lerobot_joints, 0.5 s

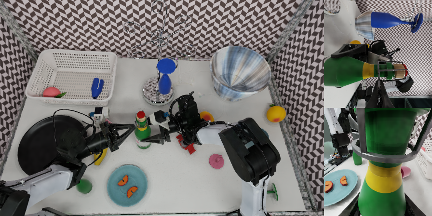R joints 28 119 58 35 -71 -27, 308 41 103, -19 97 -14, 98 20 3, 60. L joints -20 81 21 60 43 -89, 288 78 186, 45 -89 -1, 1 -1 100, 2. Camera -12 4 851, 49 -4 -87, -2 -100 3
{"right_j1.pos": 27.8, "right_j2.pos": 118.5, "right_j3.pos": 58.1, "right_j4.pos": 35.1, "right_j5.pos": -71.4, "right_j6.pos": -26.8, "right_grip.pos": 64, "left_j1.pos": -20.1, "left_j2.pos": 80.6, "left_j3.pos": 20.6, "left_j4.pos": 59.6, "left_j5.pos": 43.4, "left_j6.pos": -89.0, "left_grip.pos": 3}

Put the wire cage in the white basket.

{"right_j1.pos": 27.9, "right_j2.pos": 118.5, "right_j3.pos": 58.1, "right_j4.pos": 35.1, "right_j5.pos": -71.6, "right_j6.pos": -27.4, "right_grip.pos": 22, "left_j1.pos": -20.1, "left_j2.pos": 75.6, "left_j3.pos": 23.0, "left_j4.pos": 54.4, "left_j5.pos": 43.4, "left_j6.pos": -88.8, "left_grip.pos": 0}
